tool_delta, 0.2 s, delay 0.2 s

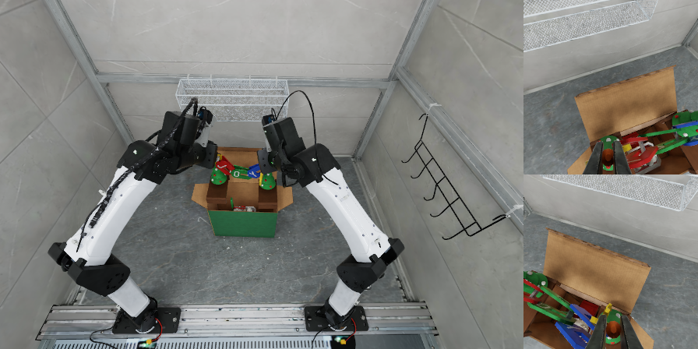R 30 492 495, -25 62 75, 94 -2 33, 11. L -137 477 502, 30 58 76, 93 0 -36, 11. Camera 876, 2 76 65, 100 -2 0

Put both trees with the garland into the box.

R505502496499506504489 L496501503499501499489
